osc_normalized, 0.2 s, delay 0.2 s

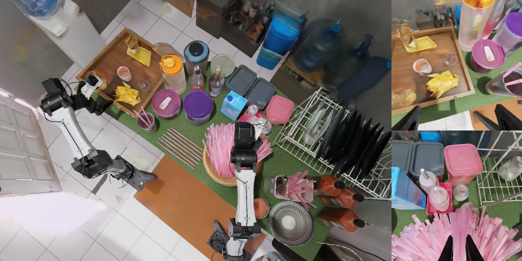R 464 -82 248, 66 -11 -74, -6 -99 10, 16. L 228 532 289, 72 -15 -67, -19 -98 2, 94. Camera 156 2 1264, 17 12 -98, 58 -81 0

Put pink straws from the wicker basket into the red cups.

[0.000, -0.002, -0.003, -0.004, -0.002, -0.003, 0.70, 0.000, 0.000, 0.000, 0.000, 0.000, 0.000, -1.00]
